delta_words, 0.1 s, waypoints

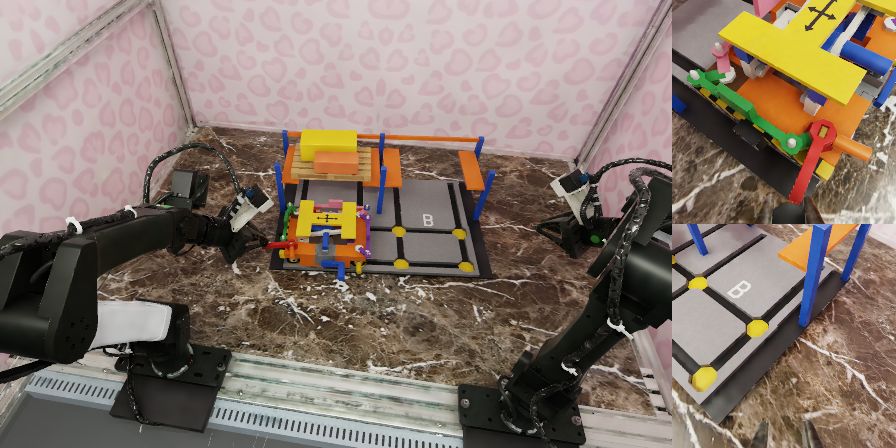R 418 607 551, -50 58 65, 79 0 61, 19. L -152 651 553, 65 65 39, 51 0 -86, 17. Camera 746, 0 74 67, 100 0 0

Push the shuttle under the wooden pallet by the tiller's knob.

R right 0 tipaway 0 open 1 L right 3 down 1 near 11 tipaway 0 close 5
